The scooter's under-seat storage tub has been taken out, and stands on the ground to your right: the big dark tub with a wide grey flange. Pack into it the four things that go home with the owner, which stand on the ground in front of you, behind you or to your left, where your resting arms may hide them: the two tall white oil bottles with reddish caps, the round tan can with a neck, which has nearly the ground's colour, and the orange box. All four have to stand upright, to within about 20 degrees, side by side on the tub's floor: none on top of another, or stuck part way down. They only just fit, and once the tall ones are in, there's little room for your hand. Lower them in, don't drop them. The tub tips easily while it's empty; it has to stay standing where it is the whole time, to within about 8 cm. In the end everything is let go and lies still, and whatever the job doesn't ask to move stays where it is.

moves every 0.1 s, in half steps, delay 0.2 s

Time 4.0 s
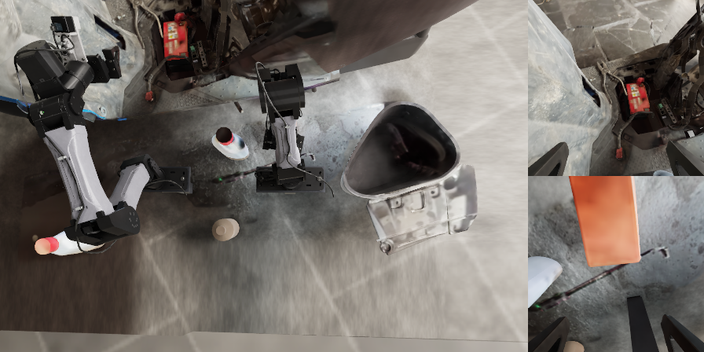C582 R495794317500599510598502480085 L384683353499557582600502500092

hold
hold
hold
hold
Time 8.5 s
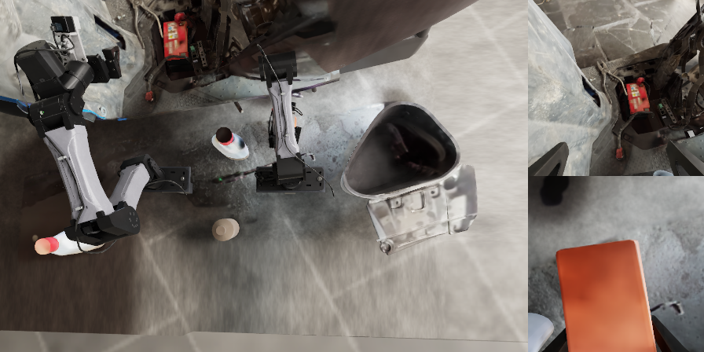C582 R497809334505593537598504478057 L384683353499557582600502500092

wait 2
R501492492 L502512482492500499500
R504484484496502500490 L504522462484500496500
R512466465492510499490 L503536422470496495500
R518450448488518497490 L502540386460492496500
R521448440485540494490 L501540347452490499500
R522456442483560492490 L499534325447488502500
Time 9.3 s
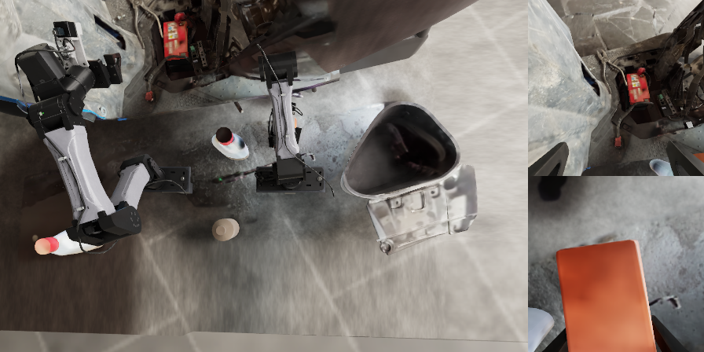C582 R497807332505594534598503478057 L384686350499563578600500501092

R520462448485576490490 L489540328445488510500
R519464440485586488490 L486548337442492514500
R521458434490590485490 L474556356441502522500
R521452438492592481490 L460556371442510530500
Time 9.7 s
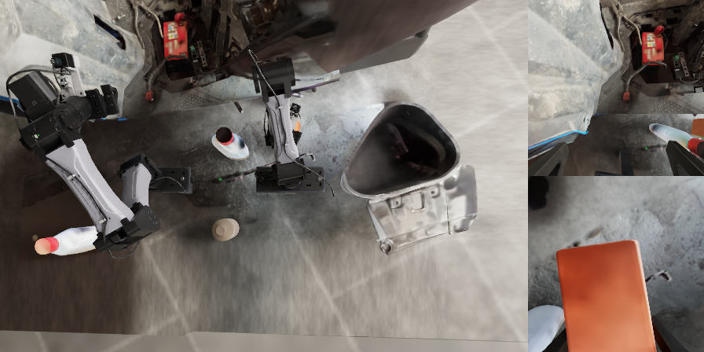C582 R498799327511595528591501459057 L380691328491578562599501513092

R518440446496584477490 L456550387446524536500
R517430458499578476490 L457552397446534536500
R514416461497568475490 L459550397444538534500
R517406460493562475490 L459544395444536530500
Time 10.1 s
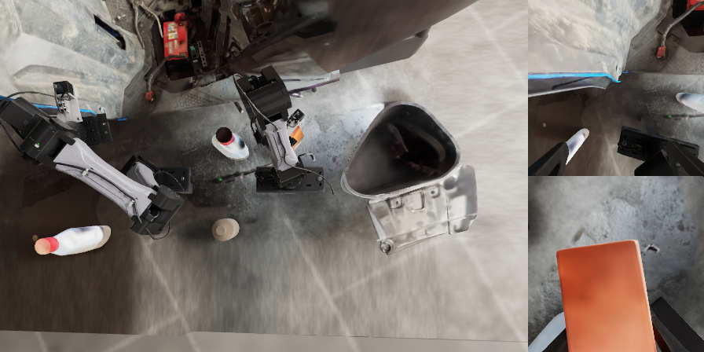C582 R495791322522596519571498429057 L371699309476589539597518519092

R519392458493558475490 L450540388449522527500
R519380458493556475490 L438536385453510523500
R528378463492556477490 L420538385470480517500
R536378466492556479490 L404540389487456511500
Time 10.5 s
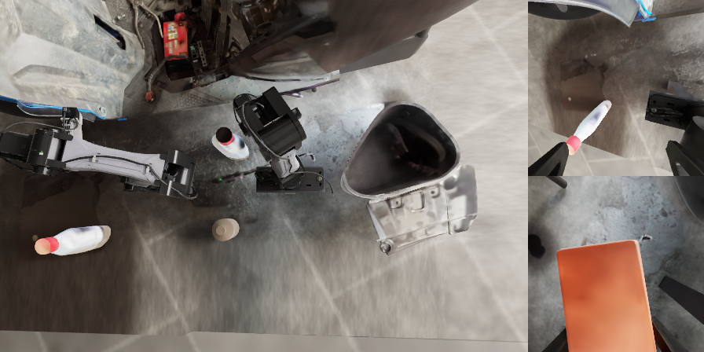C582 R490775323529595515546500411057 L362708289465593513594534509092

R551392471490556483490 L389546393507434507500
R561402475490556485490 L382548399519422508500
R585416477487560487490 L382546403529412513500
R595422478485560490490 L383542411534406520500
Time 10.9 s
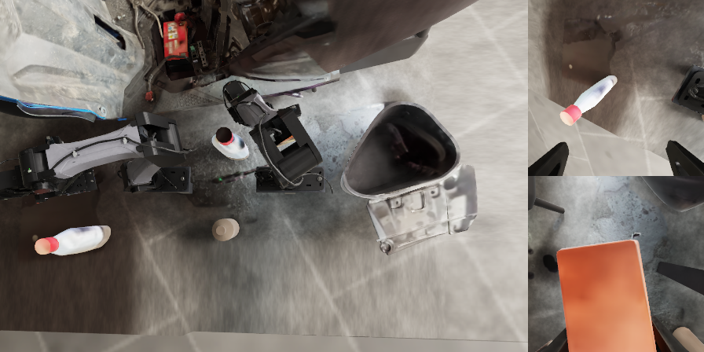C582 R490758324533594508522501402057 L350716271463593497588535532092

R617430479485568492490 L385542413540404522500
R629434478487570494490 L386540417543402527500
R644442472489572495490 L386540417545402529500
R650446468488570497490 L384534417545402533500
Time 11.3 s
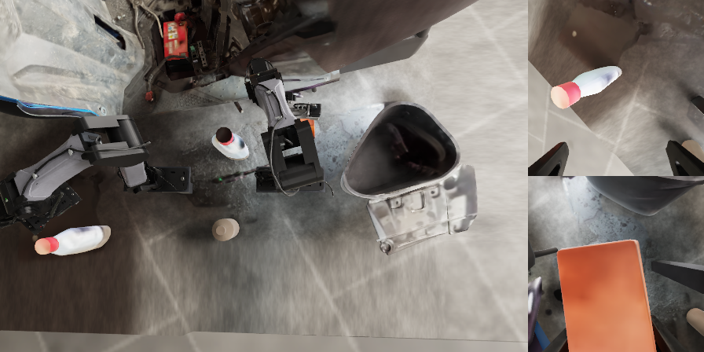C582 R502748324535594496490499400057 L336725258465593493567530568092

R657454465490568497490 L384528417542406535500
R659460463488564497490 L381520414542408537500
R660474455486560500490 L390510422534420536500
R660478451486558502490 L403504431531432534500
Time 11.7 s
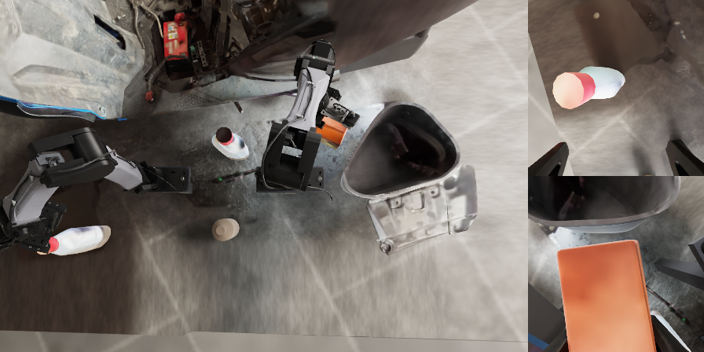C582 R526739323528594481445500417057 L324737246463593494524515596092

R663482445486556502490 L429498452521452526500
R659486443485554504490 L448492464516468520500
R653492440485548504490 L462486478510482515500
R650494436485544506490 L470482483507490513500
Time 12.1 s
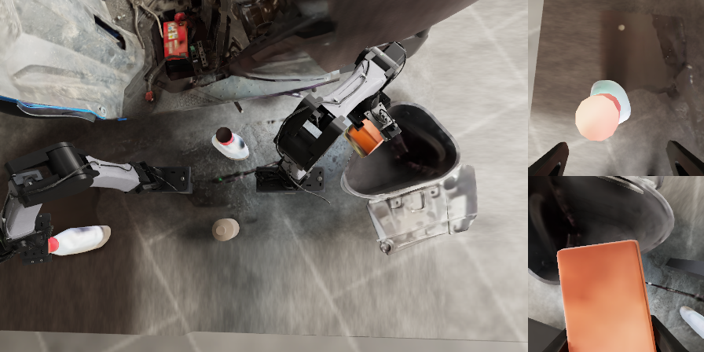C582 R557735317517594471414499448057 L313743236457590492486502599092

R627498440487536507490 L473482487505494513500
R609500444487528507490 L477484489503496510500
R569504455487518507490 L477484489503498510500
R546504465489510505490 L479484492503498508500
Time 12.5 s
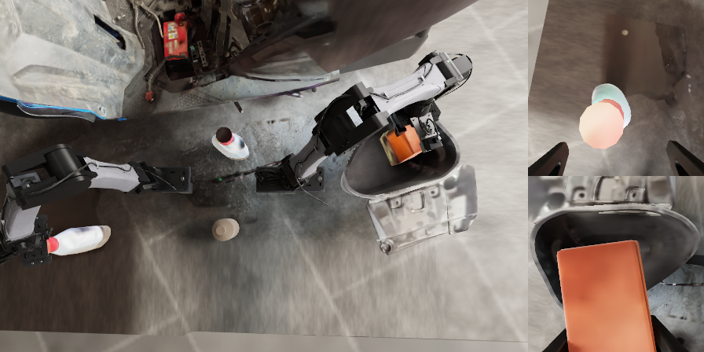C582 R583734310509594468404500473057 L311743234455589492480499598092

R519506472489504507490 L481486492501500508500
R507506477489502507490 L489492495
R500508480489500507490 L494498499
R500510480489500507490
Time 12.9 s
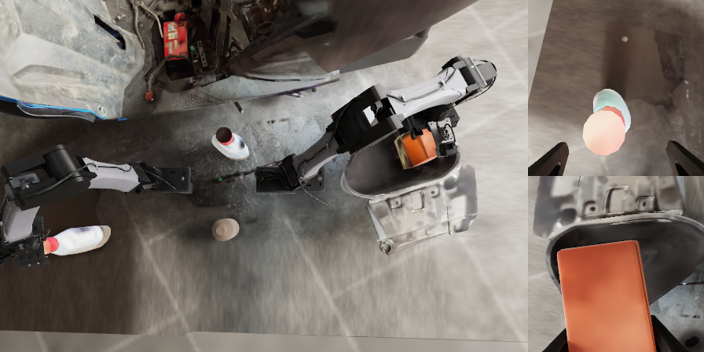C582 R591733308507594468402500479057 L309742233452588492480498598092

R500510480489500507490
R500510482489500507490
R502508482489500505490
R502504486492500503490
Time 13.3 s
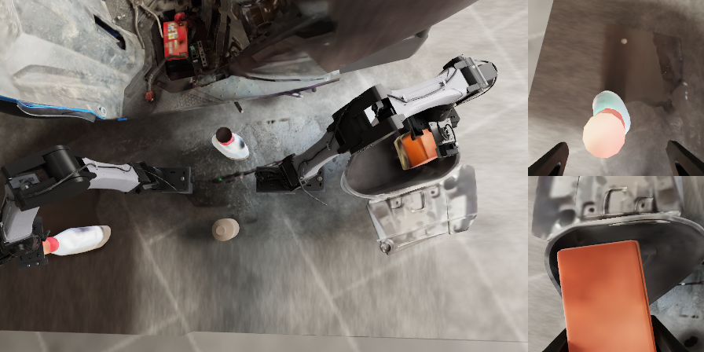C582 R591734307506594467402499479057 L309742233452587492480497598092

R501498492
R500498496
hold
hold
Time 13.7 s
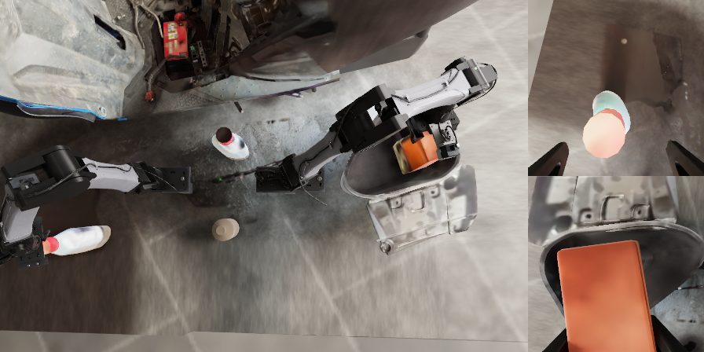C582 R591734305504593463402496480057 L309742233452587492480497598092

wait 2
R508516503502498498490 L498506486502494502500
R516532504505494494490 L495514471501490506500
R518568502505494494490 L495540469501488506500
R518602502505494492490 L495560473502490504500
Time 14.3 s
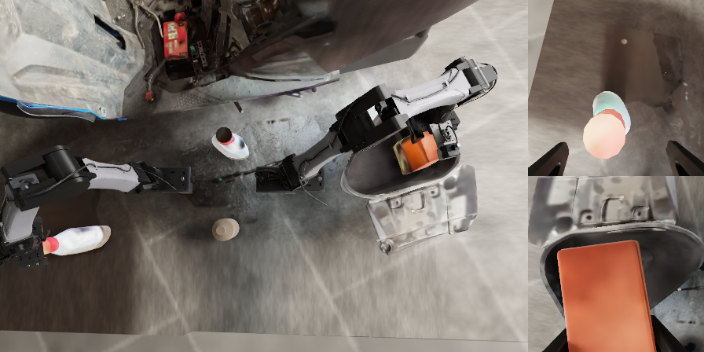C582 R591734305504593462402496479057 L308742233451587492479497598092

R518622504505496492490 L499570490502494502500
R521632508505498490490 L510574505504496498500
R525632513506500487490 L515560510506498497500
R525632513508500485490 L515546510505498494500
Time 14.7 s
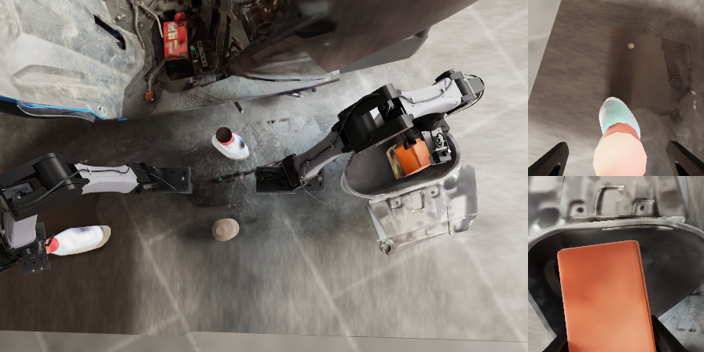C582 R590746304503592462403493477057 L306748228449586490476497597092

R523630511508500485490 L515532510504498496500
R523628513508500485490 L517526512504498496500
R521628512507500487490 L519524512505498494500
R519628510506500487490 L521524512505498494500
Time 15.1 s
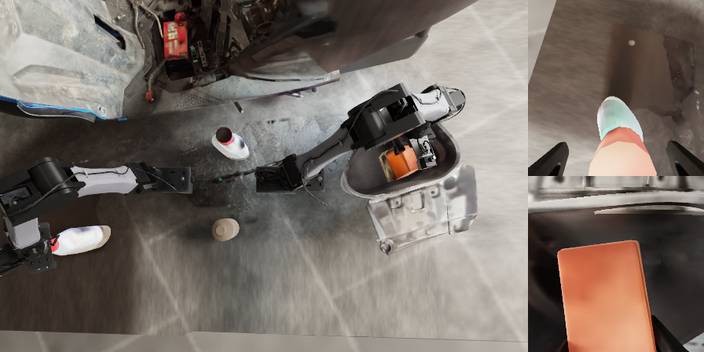C582 R589769303502592462403493476057 L306753228450586490475497597092

R515622510505500489490 L521524514505498494500
R511614507505500490490 L521524514505498494500
R509594507505500490490 L519520512505500494500
R507578507505500490490 L510510505
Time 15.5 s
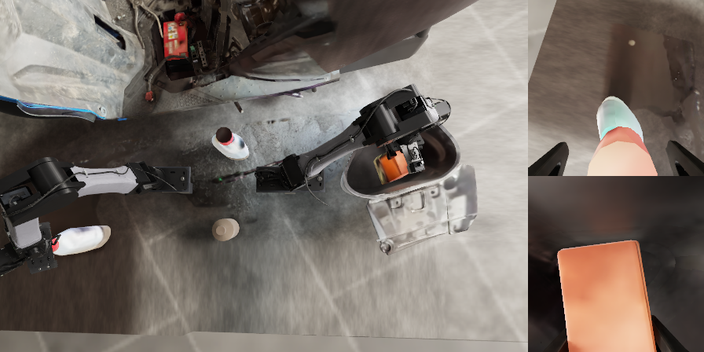C582 R589789303502592462403493476057 L307754229450586490475496597092

R509556507505500490490 L504504502
R507542507505500492490 L504504502
R507530507505500494490 L504504502
R505522507505500494490 L502502500
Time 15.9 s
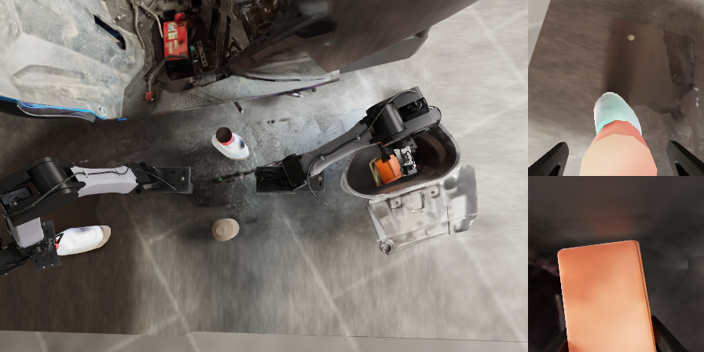C582 R588800303503592462403493477057 L308756230451587491474495597092

R507516507505500494490
R509510509505500492490
R509510509505500494490
R507508507505500494490
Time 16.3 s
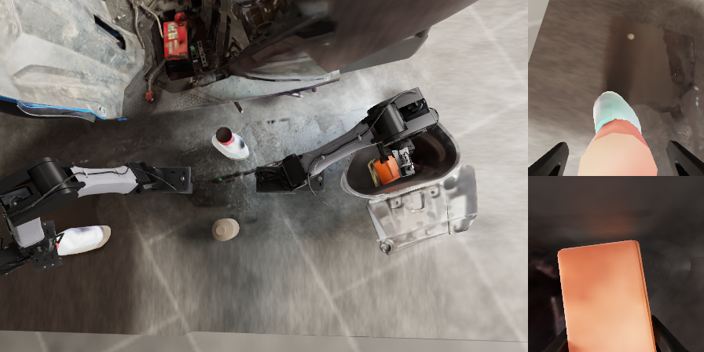C582 R588803303502592461403492477057 L308756230451587491474495597092

R507508507503500494490
R507508507505500494490
R505508507
R502506504
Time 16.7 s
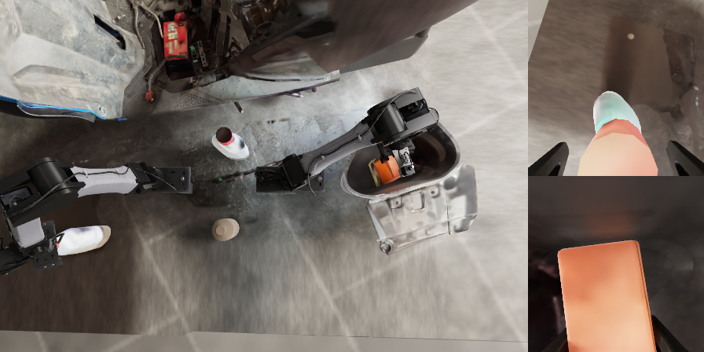C582 R588803303503592462403493476057 L308756230451587491474495597092

R496506504
R492504501
R490504501
R492504501
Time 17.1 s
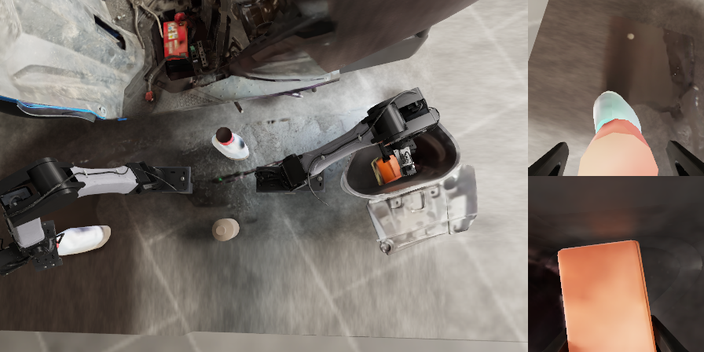C582 R590804304506593463403497476057 L308756230451587492474495596092

R496502502
hold
hold
hold
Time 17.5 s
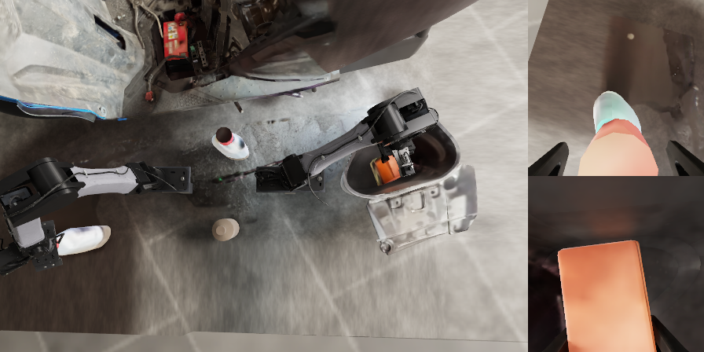C582 R589804304505593463403496476057 L308756230451587492474495596092

hold
hold
R498498500498500500525 L500498500500500500460
R498498500498500500525 L500498500500500500460
R498498500498500500522 L500498500500500500460
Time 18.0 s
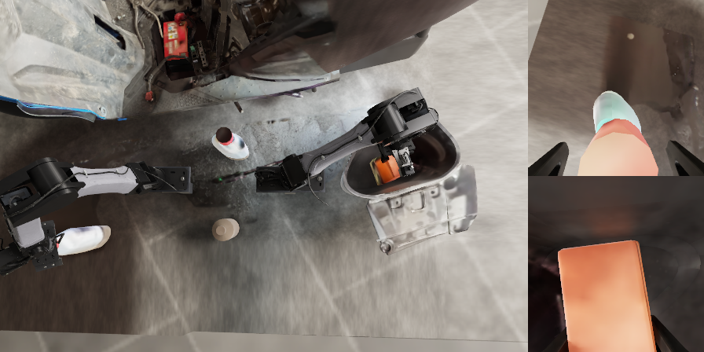C582 R589804304505593463403496476057 L308756230451587492474495596092

L500498500500500500460
L498498500500500500460
L498498500500500500460
L498498500500500500460
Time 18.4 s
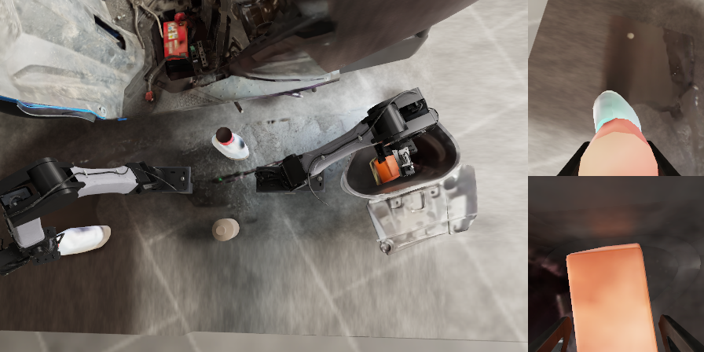C582 R589804304505593463403496476081 L309756230452587492474495596048

hold
hold
R494488495498500502500
R490478495498500504500
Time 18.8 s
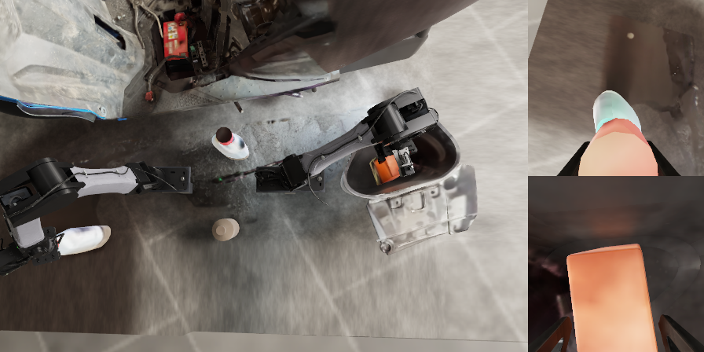C582 R589804304505593463403496476081 L308756230452587492474495596048

R490450495497500506500
R494422497
R498382500498492502500
R502350502498486500500
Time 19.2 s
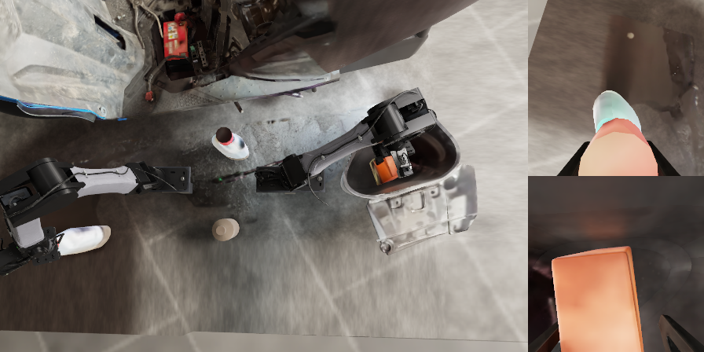C582 R587804302502592462403493476081 L308756230452587492474495596048

R471340507491460507500
R435344509482436516500
R396368513475414525500
R382386515473404529500
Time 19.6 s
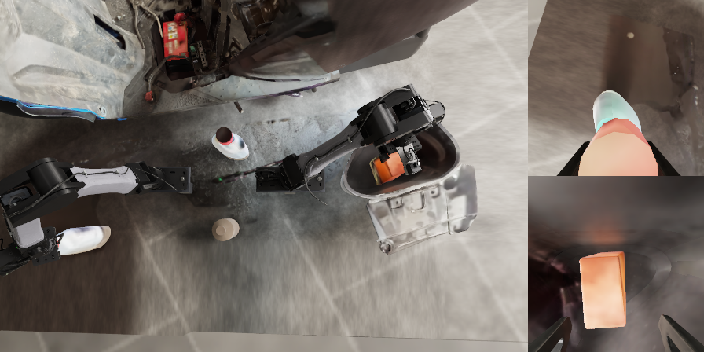C582 R585784302505591460405491469081 L309756230452587492474495596048

R380404513473402529500
R382412511473402529500
R382420509475402527512
R382426509475402527512
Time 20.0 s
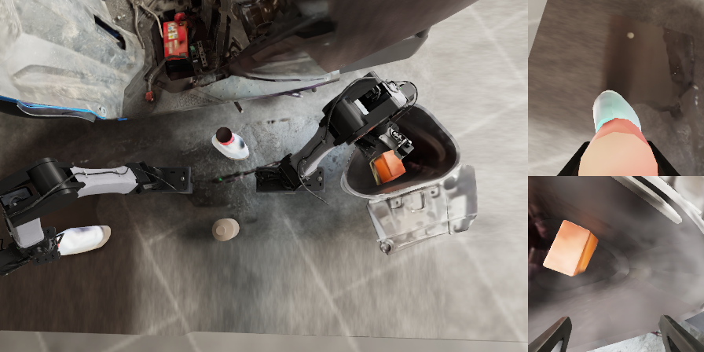C582 R567770305512588453428475435081 L309756230452587492474495596048

R381432505477402526506
R383438505477402524500
R383442503475404523500
R385446503474406521500
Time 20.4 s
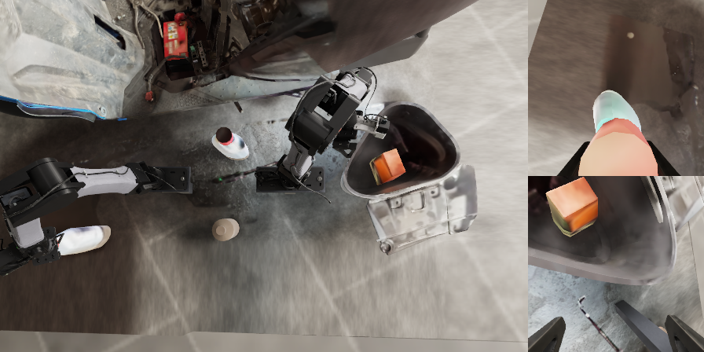C582 R547759308525584453473459413092 L309756230452587492474495596048

R387452502474408519500
R388456498474410519500
R386460494476410517500
R384464491476412517500
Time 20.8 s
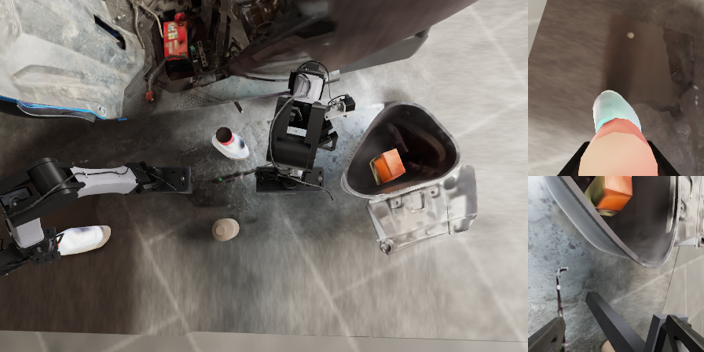C582 R529752312542582462525449418092 L309756230452587492474495596048

R381470487480412518500
R379474485482414518500
R367484481486414521500
R355492480489414523500
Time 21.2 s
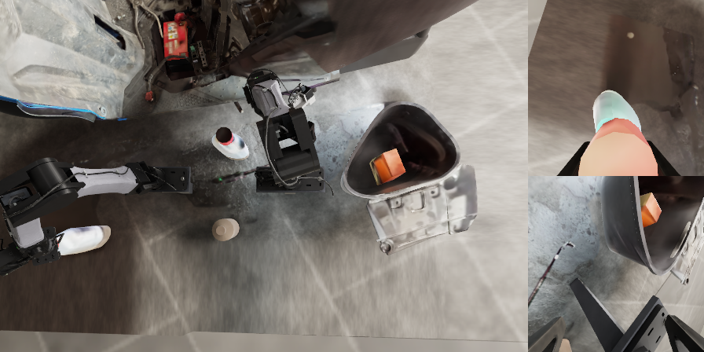C582 R508747314555582483569444454092 L309756230452587492474495596048

R341508466491416525500
R332524451489416525500
R328542433491426525500
R323554424497434532500
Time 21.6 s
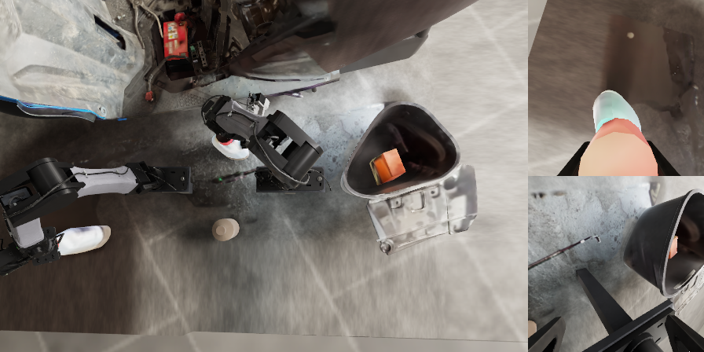C582 R489747312553585506585448494092 L309756230452587492474495596048

R334566403500458540500
R344572384501476546500
R370580363498504552500
R386582347494524558500
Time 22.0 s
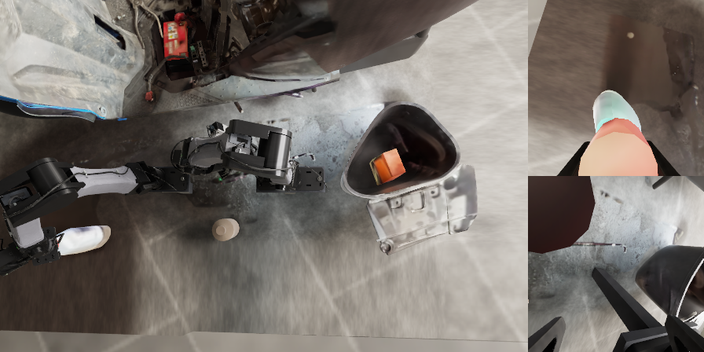C582 R466754301541588526580452536092 L309756230452587492474495596048

R405584335487538559500
R415584326482544558500
R423582325476540556500
R423580323470534553500
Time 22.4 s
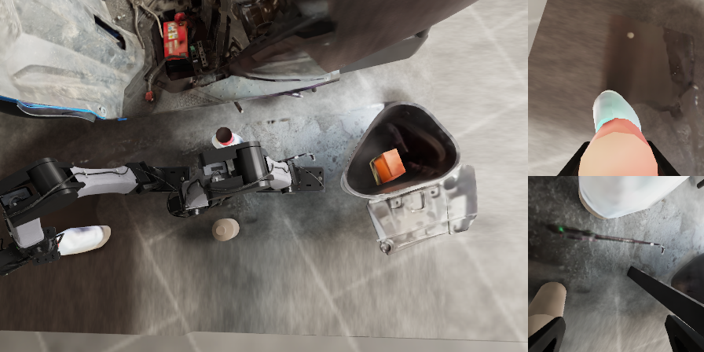C582 R452769277520593530587468539092 L309756230452587492474495596048

R425566341469524545500
R429554359468514537500
R443536395473508525500
R456522423478502516500
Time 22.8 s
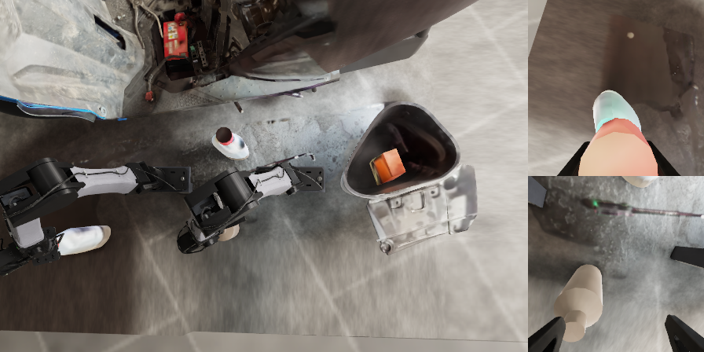C582 R447781258505597525593486534092 L309756230452587492474495596048

R469510448483502510500
R476504461485502506500
R482500466487504505500
R483500468487504505500
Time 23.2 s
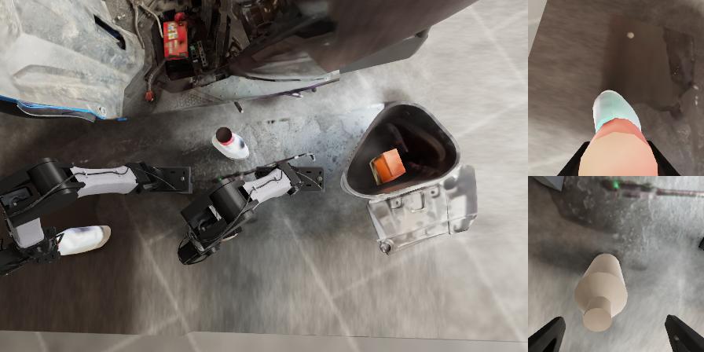C582 R442786248497598520594496534092 L309756230452587492474495596048

R483500470487502505500
R485500470488502503500
R487500474490502503500
R490500481492502503500
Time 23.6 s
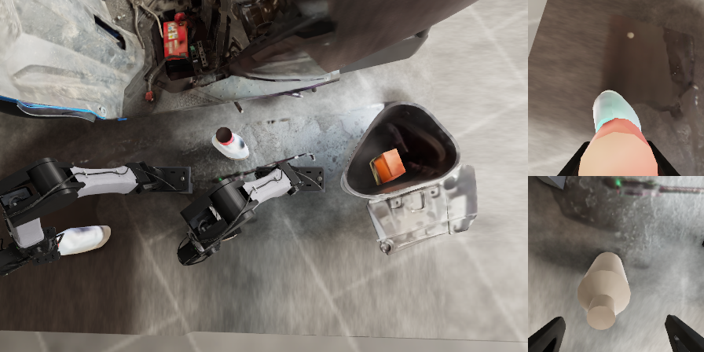C582 R441786247496598518594497533092 L309756230452587492474495596048

R497502492
hold
hold
hold
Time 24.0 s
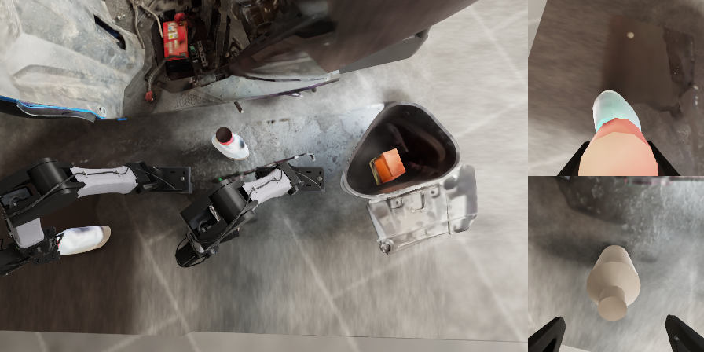C582 R439786244495599514595500532092 L309756230452587492474495596048

R504500504
R504500504
R504500504
R504500504
R504500504
R504500504
R504500504
R498512500 L504494502500500498490
R492524495500498502500 L510486505502500496490
R491548493 L510462505
R485564488 L511438507505498494490
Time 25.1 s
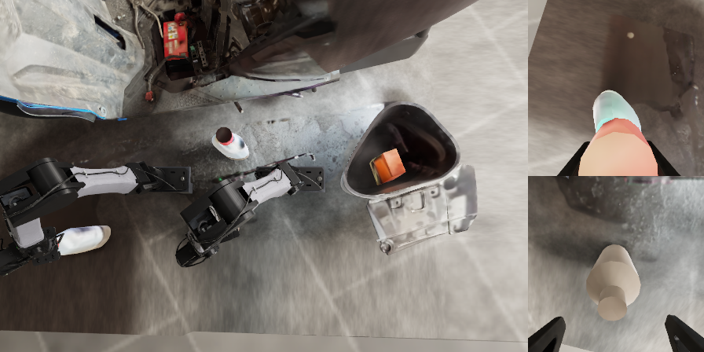C582 R440787244495599514595500532092 L309756230452587492474495596048

R485564486500498504500 L513416506503496494490
R482556484 L514396500500494498490
R476540479495498508500 L521388488496486504490
R474532479495498508500 L525386475493478505490
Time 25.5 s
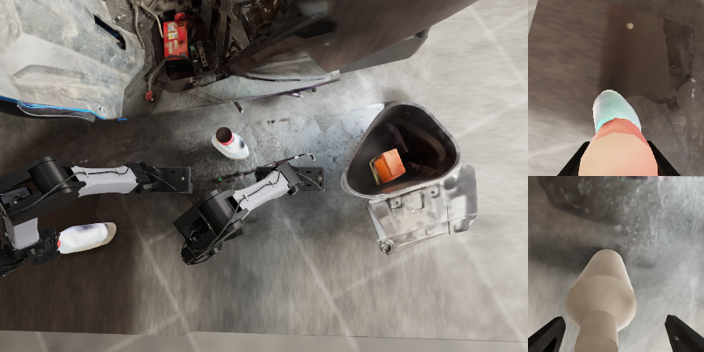C582 R442796245499599516595496532092 L311755231457590495473493596048

R478530481497498508500 L551394455491460507490
R480530484497500506500 L577408440489446507490
R485528488 L615430428487430507490
R487526491500500504500 L643456425487418505490
